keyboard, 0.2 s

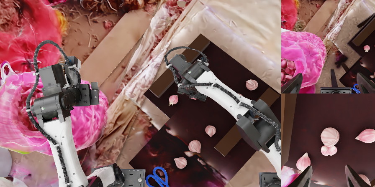R -23 1207 323, -4 100 4, 93 5 -36, 57. L -368 957 278, 1 91 42, 100 0 -2, 94. Camera 1280, -18 95 26, 98 19 0

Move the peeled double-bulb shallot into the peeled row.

-
